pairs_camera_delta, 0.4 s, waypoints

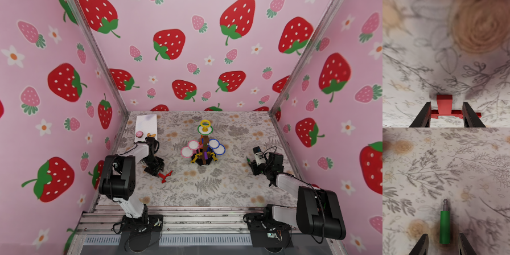R 365 210 922, -20 -7 98, 95 -26 18, 36. L -185 265 901, 23 70 68, 51 -68 53, 39. Camera 886, -1 -63 -78

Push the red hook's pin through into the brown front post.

R: position x=+0 y=+0 z=+0 rotation rx=+0.0 ry=+0.0 rz=+0.1 grip=+1 | L: position x=+1 y=+7 z=+4 rotation rx=-1.1 ry=-0.3 rz=-0.4 grip=+1
